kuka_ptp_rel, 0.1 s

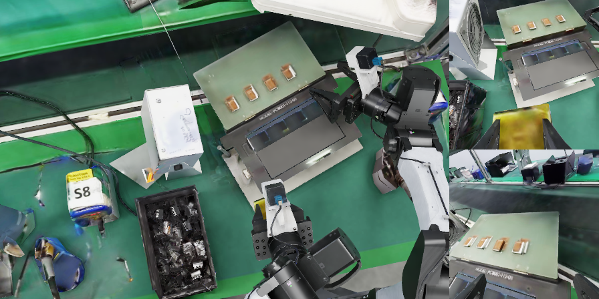R joints -14 103 67 0 -49 -11, 480 -217 190, 70 61 -38, 54 -79 -28, 93. L joints -66 92 83 -60 -42 -60, 248 -43 234, 72 4 -69, 4 -100 -1, 44. Camera 186 55 1177, 19 -4 -98, -19 -98 0

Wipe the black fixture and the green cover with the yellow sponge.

R: PTP_REL {A1 0.89, A2 2.67, A3 2.60, A4 1.05, A5 0.32, A6 2.68}
R: GRIP(94.0)
L: PTP_REL {A1 0.07, A2 -0.11, A3 0.05, A4 -0.03, A5 0.00, A6 0.11}
L: GRIP(40.1)
